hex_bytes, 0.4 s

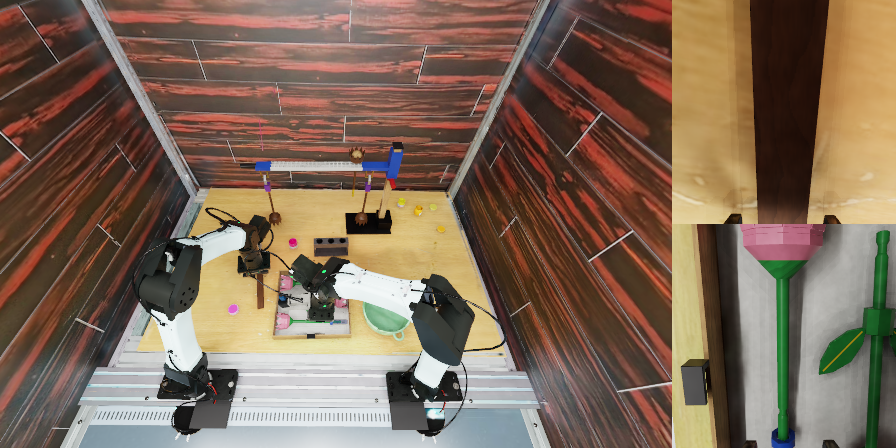R -39 771 286, -18 98 0, -3 -1 100, 28. L -248 839 445, 0 100 1, 98 -1 19, 35. Camera 859, 2 78 63, 100 -2 0

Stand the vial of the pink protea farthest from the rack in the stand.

9477FC9887FE8067FBB108048027FC8008008008DF
